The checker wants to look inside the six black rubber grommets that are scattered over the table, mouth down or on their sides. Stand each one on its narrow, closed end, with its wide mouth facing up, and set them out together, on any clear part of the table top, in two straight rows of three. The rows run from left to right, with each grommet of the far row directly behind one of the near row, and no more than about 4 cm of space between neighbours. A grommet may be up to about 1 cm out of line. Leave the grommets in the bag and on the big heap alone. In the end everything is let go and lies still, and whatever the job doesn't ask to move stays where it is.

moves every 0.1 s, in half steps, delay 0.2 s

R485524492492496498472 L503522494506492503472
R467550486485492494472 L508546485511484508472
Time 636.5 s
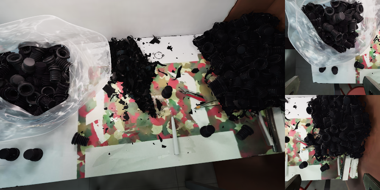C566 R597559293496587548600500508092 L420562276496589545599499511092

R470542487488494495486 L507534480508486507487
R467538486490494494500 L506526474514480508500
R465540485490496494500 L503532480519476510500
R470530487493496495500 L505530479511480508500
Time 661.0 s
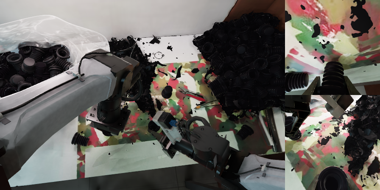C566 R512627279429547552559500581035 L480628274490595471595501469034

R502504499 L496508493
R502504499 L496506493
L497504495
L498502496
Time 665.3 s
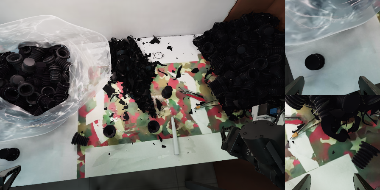C566 R575621271509586550592511463064 L414619251514578561598498480080

R522486511492534507500 L482476521540514503500
R519486510492534507500 L480474522540510503500
R520486507492534507500 L475472521539508504500
R519488510492532507500 L476478515535506501500
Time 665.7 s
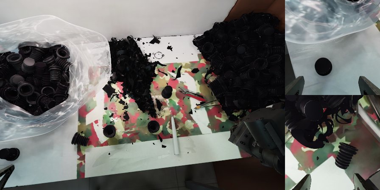C566 R581621271519590538582507443064 L410620253521564573597495476080

R515490510492532507500 L476476518534504504500
R512494509491532505500 L474476519536502508500
R511496508491532505500 L476478518536502503500
R507500510493530504500 L484484518535502501500
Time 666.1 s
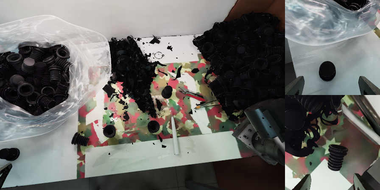C566 R584622271524592530573503432064 L408620254524555580597495475080

R504502511494528506500 L487488518534502504500
R501504511496526505500 L491486516531500503500
R500498509497518504500 L499486510523500501500
R500492509500512504500 L498484505517498502500
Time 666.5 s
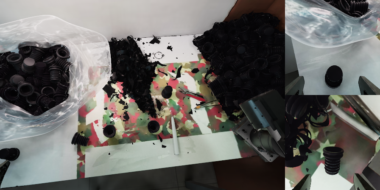C566 R585624271527594521563499422064 L407621256525543587596497474080

R500490509502508504500 L496484505514498504500
R500490509502506504500 L496486505511498503500
R499490510 L495488503508498502500
R499490510 L496488502508500502500
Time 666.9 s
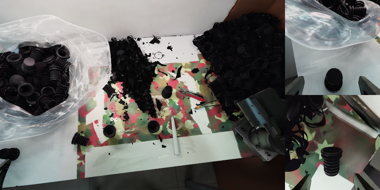C566 R585624271527594520561500420064 L407620256525540588596498474080

R499492507 L496490502505500502500
R500496504 L496492502
L496496502
L496496502
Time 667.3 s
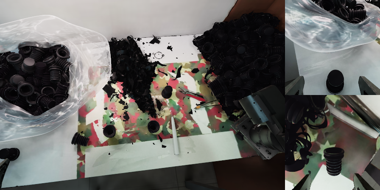C566 R585623272527594521559501420064 L407620257524538589597500474080

L497498499
hold
hold
L496498502
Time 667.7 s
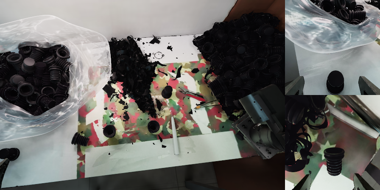C566 R585623272526594521559501419064 L407619256524537590597500474080

L496498502
L496498502
L496498502
hold
R507516501 L505514504
R512528500500496500500 L511528508
R514532497 L521530505
R515540485494494497500 L535536506497500486500
